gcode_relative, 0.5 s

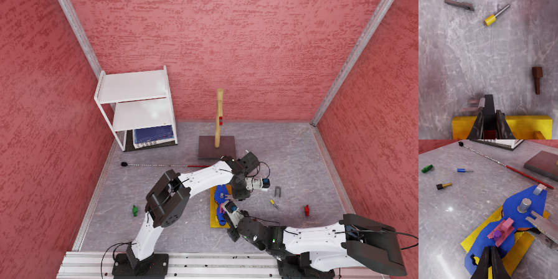R 159 -12 78, 60 60 -53, 70 -71 0, 4. L 254 -97 82, 1 -35 -94, -100 1 -1, 14. Camera -116 57 901, 63 0 -77, 1 -100 1

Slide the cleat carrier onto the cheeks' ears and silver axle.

T1 G91 G1 X0.6 Y0.0 Z0.0 A0.0 B0.0 C0.0 S3.7
T2 G91 G1 X-0.6 Y-0.1 Z1.0 A0.1 B0.0 C0.1 S0.0
